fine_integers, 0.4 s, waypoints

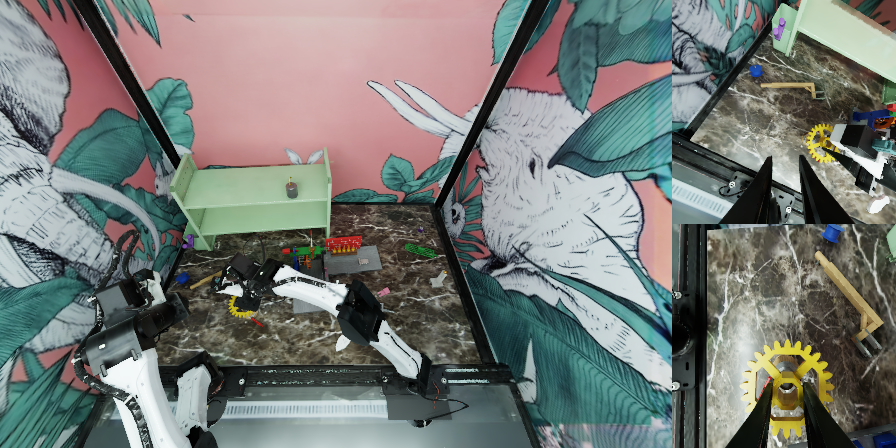R 211 229 114, 5 51 -86, 100 -9 1, 28. L 146 350 237, 59 12 -80, 45 -87 21, 25. Camera -106 -46 891, 63 -2 -77, -1 -100 2
21069,22874,11409,-20073,-18471,-5630,2792,14617,35024,23716,28256,7850,9822,2536

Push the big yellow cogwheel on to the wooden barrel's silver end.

21110,22861,10629,-20106,-18499,-5587,2414,14601,35014,23701,28259,7853,9795,2424
